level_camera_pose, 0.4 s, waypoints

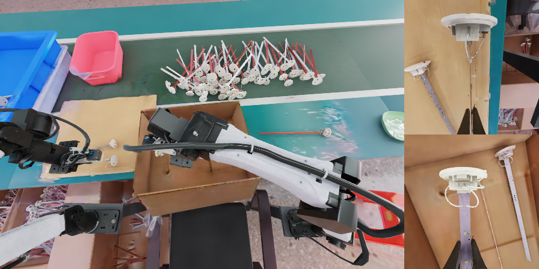R -79 484 123, -31 95 8, 15 -3 99, 10. L -420 526 106, 14 99 0, 4 -1 -100, 2. Camera 613, -1 93 37, 100 1 0
R480621281469595508515497599010 L395632277514599500504499400002

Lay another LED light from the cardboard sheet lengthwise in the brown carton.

R475636275467594497492500600000 L395632277514599500504499400000
